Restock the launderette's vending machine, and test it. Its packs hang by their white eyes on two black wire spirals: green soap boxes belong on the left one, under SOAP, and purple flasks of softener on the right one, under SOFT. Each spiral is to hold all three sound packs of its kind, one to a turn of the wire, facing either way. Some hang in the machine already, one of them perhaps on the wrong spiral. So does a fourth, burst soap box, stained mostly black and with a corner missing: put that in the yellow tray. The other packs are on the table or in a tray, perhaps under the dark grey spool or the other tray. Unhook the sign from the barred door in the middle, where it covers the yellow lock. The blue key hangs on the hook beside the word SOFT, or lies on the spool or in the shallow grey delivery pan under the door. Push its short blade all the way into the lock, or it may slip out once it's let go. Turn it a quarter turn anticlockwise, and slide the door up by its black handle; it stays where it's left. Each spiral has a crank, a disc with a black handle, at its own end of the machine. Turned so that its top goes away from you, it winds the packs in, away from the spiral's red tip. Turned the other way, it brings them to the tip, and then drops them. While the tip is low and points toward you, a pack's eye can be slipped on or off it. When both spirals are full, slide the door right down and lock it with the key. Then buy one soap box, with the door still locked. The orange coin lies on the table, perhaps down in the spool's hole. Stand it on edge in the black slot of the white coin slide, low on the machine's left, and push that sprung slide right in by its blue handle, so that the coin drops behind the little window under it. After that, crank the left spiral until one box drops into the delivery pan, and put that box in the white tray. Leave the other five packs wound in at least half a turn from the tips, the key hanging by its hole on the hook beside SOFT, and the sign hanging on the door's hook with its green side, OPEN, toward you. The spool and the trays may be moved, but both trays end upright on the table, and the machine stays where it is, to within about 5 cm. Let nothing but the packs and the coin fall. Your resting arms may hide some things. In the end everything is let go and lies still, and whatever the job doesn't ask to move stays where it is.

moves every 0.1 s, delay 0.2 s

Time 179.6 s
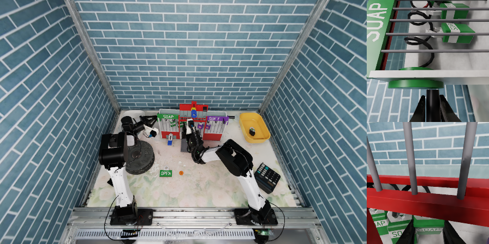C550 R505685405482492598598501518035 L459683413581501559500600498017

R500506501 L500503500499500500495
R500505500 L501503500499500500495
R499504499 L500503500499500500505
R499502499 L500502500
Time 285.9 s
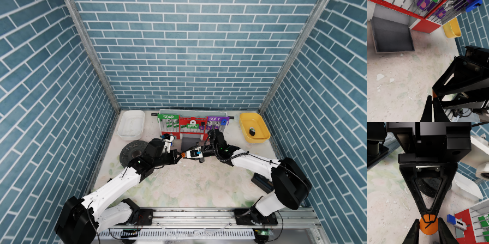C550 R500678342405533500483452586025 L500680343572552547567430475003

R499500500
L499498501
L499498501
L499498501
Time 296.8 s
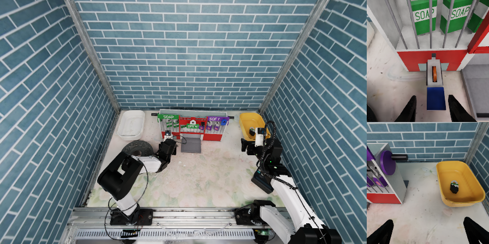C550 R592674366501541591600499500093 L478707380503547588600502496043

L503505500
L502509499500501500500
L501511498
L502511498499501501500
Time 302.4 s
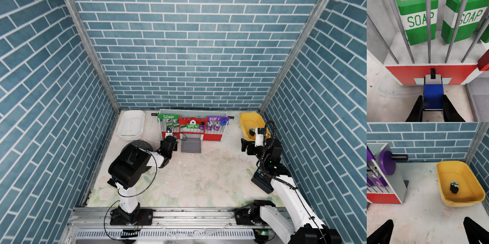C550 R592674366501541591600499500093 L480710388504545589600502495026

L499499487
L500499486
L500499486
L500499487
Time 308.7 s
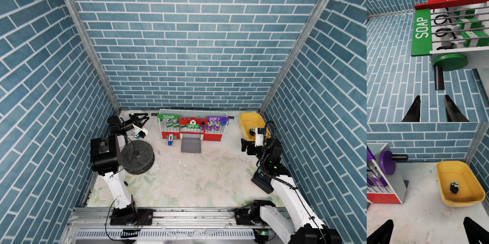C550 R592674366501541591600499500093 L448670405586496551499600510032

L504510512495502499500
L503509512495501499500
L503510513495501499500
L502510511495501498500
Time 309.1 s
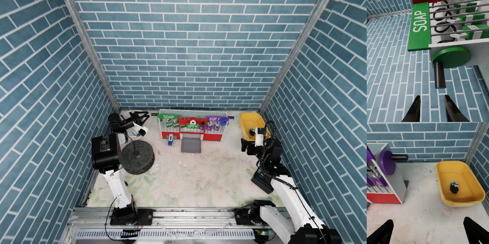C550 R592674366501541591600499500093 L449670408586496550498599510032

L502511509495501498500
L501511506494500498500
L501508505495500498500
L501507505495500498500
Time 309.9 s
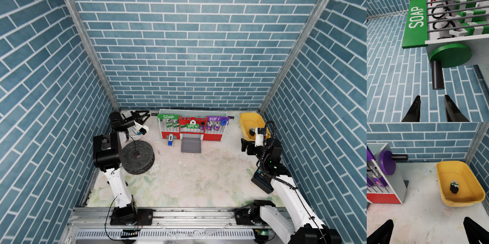C550 R592674366501541591600499500093 L449672411587497550498600509032

L499502502
hold
hold
hold
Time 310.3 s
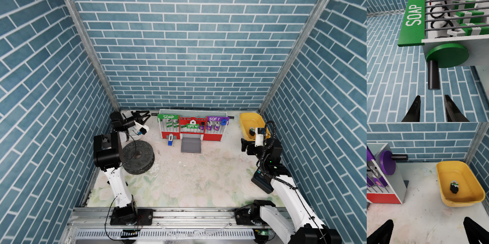C550 R592674366501541591600499500093 L449673411587497550500600506032

hold
L509500499500501500500
L519501498500503500500
L528501497500505500500
L532502496499506500500
L521502497500504500500
L509501498
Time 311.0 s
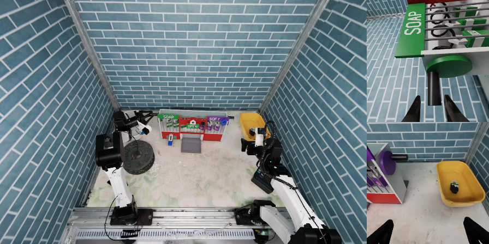C550 R592674366501541591600499500093 L457673411589497545500600506032

hold
L498501499
L498501499
L498501499
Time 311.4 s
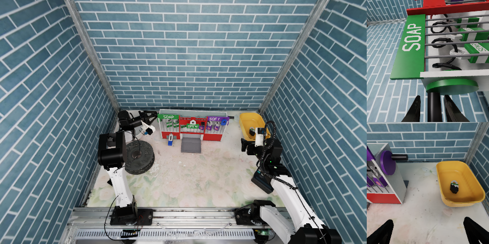C550 R592674366501541591600499500093 L461673410590497543500600506032

L498501499500499500479
L498501499500499500479
L498501499500499500489
L498501499
L498501499500499500495
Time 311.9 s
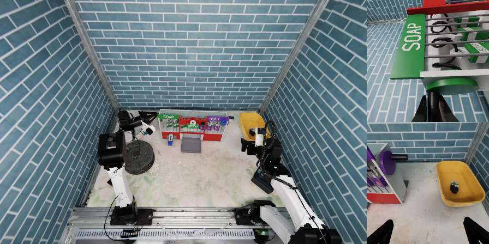C550 R592674366501541591600499500093 L461673410590497543500600506016

L498501499500500500495
L498509489498504501506
L498517479496509501500
L498523477494508501500
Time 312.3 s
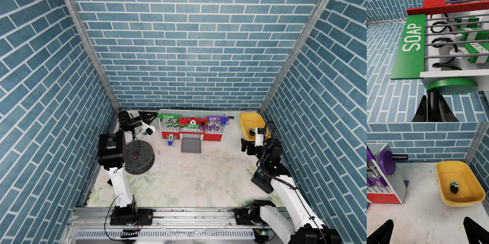C550 R592674366501541591600499500093 L461673410590497543500600507016

L498530477492507501500
L498535482490503500500
L498538488490500500500
L498535498490494500500
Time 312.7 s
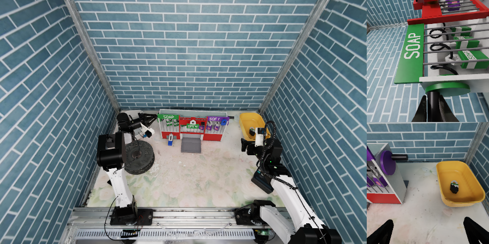C550 R592674366501541591600499500093 L460676404592498539499600506016

L498527503493492501500
L498525506493490501500
L498525508493489501500
L498522511493488501500
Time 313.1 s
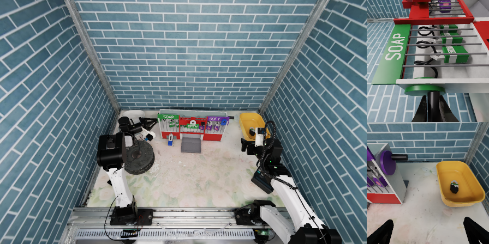C550 R592674366501541591600499500093 L460682405589500546500600500016

L498521514493487501500
L498514517495488501500
L499507520496489501500
L499501521498490501500
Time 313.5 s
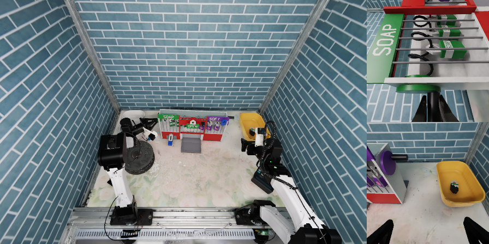C550 R592674366501541591600499500093 L460684408584501554500600498016

L499496523500490501500
L498492522501491501500
L497489521503492501500
L497485519505495501500
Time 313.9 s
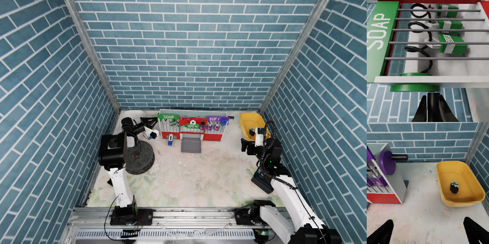C550 R592674366501541591600499500093 L460684411581502558500600496016

L498480517506497501500
L499484514505497501500
L499489511504497501500
L499490509504497501500
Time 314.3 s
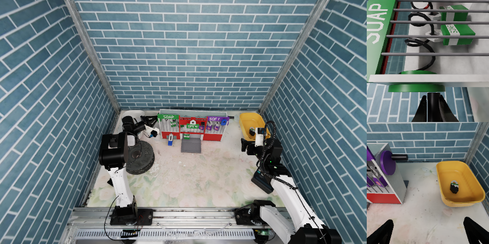C550 R592674366501541591600499500093 L460683413581502559500600496016

L499490509504497501500
L499490509504497501500
L499490509504497501500
L499490509504497501500
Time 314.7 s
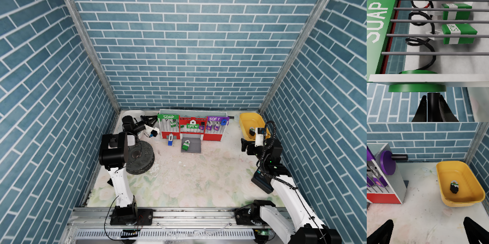C550 R592674366501541591600499500093 L460683413581502559500600496016

L499491509504497501500
L499492508504497501500
L499494505503498501500
L499497503
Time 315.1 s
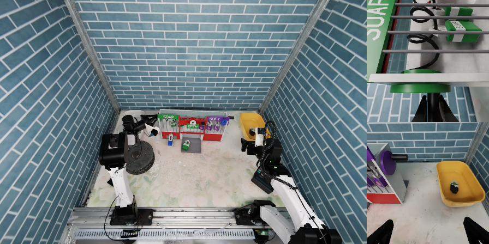C550 R592674366501541591600499500093 L460681414580502560500600497016

L499498502
L499498502
L499499502
L499499502
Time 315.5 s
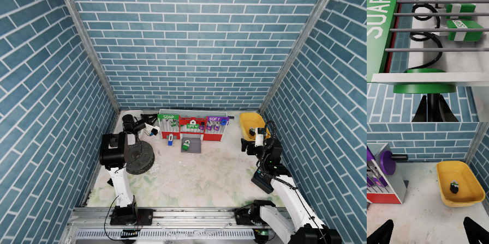C550 R592674366501541591600499500093 L460681415580501560500600498016

L499499501
hold
hold
hold
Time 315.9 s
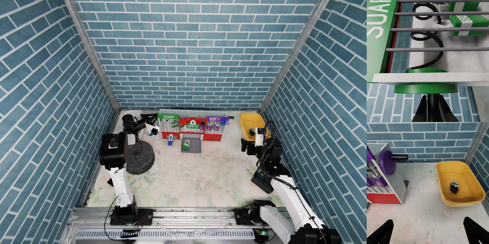C550 R592674366501541591600499500093 L460681415580501560500600499016

hold
hold
hold
hold
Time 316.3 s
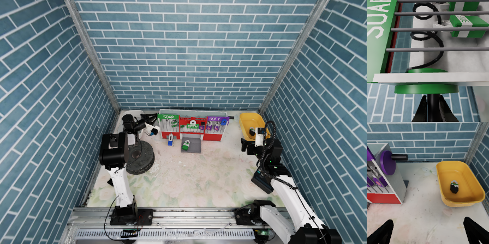C550 R592674366501541591600499500093 L460680415580501560500600499016

hold
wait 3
L499501501500499500520
L499501501500499500520
L501501497499502499513
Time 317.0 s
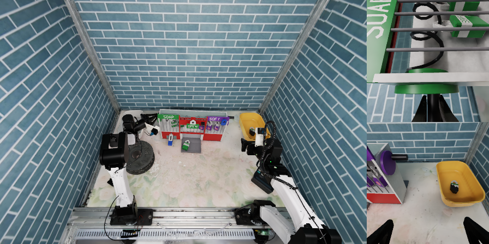C550 R592674366501541591600499500093 L459680416578501563499600500022

L506503492498506498500
L507503490498507498500
L507504491497507498500
L491505493497503498508
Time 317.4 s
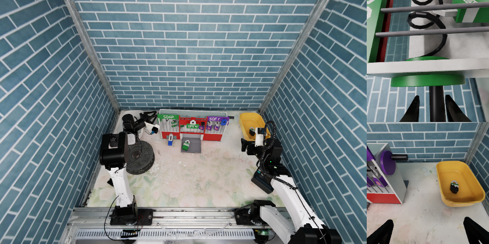C550 R592674366501541591600499500093 L458679418575500566498600502035

L475505495497499498508
L471505497497497499505
L465505499498494499500
L465505499498494499500
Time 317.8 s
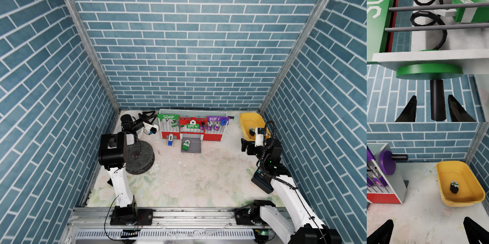C550 R592674366501541591600499500093 L451679417574500567499600502043

L473505499498495499500
L483505498497497499500
L495505497
L500504485493499496500
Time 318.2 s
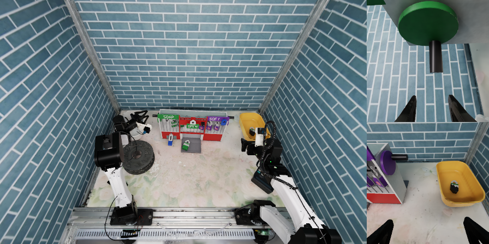C550 R592674366501541591600499500093 L442679418569500572498600502043

L500503472489498493500
L499499459485496490500
L496485454486494489500
L495478459489494489500
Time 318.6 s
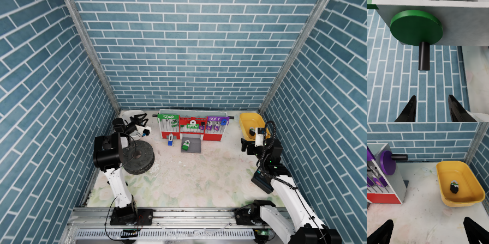C550 R592674366501541591600499500093 L443684409569505573505599489043

L497484459486492487525
L500494458481490485525
L509503464478487484514
L515506473478484485500
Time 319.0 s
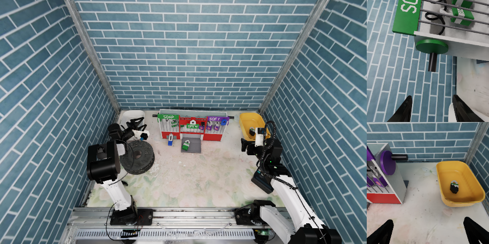C550 R592674366501541591600499500093 L442680397565506576515597479068

L521513484478482485500
L527520488477481485500
L526522490477480486500
L524521490478480486500
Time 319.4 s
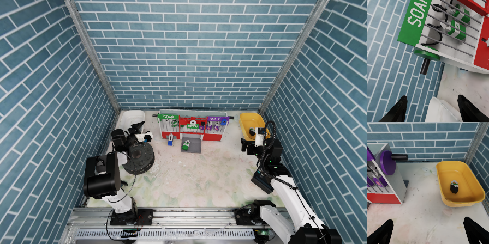C550 R592674366501541591600499500093 L449682390555514582531588464068

L522519489478480486500
L522519488479479486500
L523519487479479487500
L523519487479480487500
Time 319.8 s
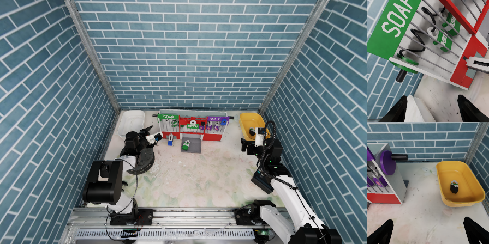C550 R592674366501541591600499500093 L461689387546526585547574452068

L522519486479480487500
L522517487479479487500
L523512489481479487500
L525508492482480486500
